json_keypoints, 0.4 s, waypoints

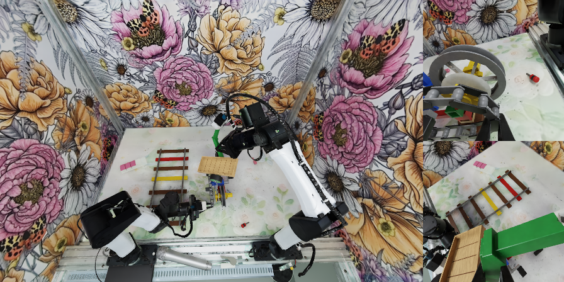R 293 -64 368, 28 68 -68, 83 -53 -19, 14. L 167 -24 109, 15 -97 -21, -95 -8 -31, 8. Camera -98 -26 885, 63 -1 -77, -3 -100 0
{"right": {"points": [259.7, -145.9, 448.9, 278.9, -55.1, 371.0, 306.8, -72.9, 364.4]}, "left": {"points": [149.0, 91.8, 133.9, 153.6, -25.4, 104.9, 180.2, -23.1, 113.5]}}

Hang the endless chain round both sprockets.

{"right": {"points": [259.3, -146.0, 448.9, 284.3, -58.8, 369.7, 300.8, -69.3, 365.8]}, "left": {"points": [150.0, 82.8, 134.0, 157.5, -34.2, 106.4, 176.5, -32.7, 112.4]}}
